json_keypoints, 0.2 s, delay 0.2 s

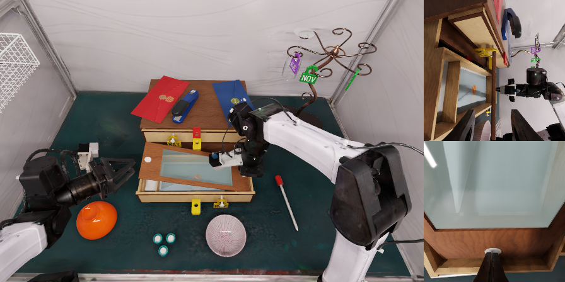R 326 -128 80, 3 1 -100, 100 1 3, 0. L 290 199 159, 63 -75 -23, 1 -28 96, 40. Camera -20 -4 688, 61 -3 -79, 0 -100 3
{"right": {"points": [322.3, -129.8, 200.2, 315.6, -128.4, 80.0, 335.6, -128.1, 80.6]}, "left": {"points": [214.4, 288.6, 186.6, 290.0, 190.6, 188.0, 289.3, 207.6, 130.5]}}

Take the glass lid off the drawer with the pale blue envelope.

{"right": {"points": [319.8, -130.4, 189.1, 309.2, -130.0, 69.1, 329.2, -129.6, 69.0]}, "left": {"points": [231.6, 271.2, 182.1, 309.2, 174.9, 186.6, 310.1, 191.9, 128.6]}}
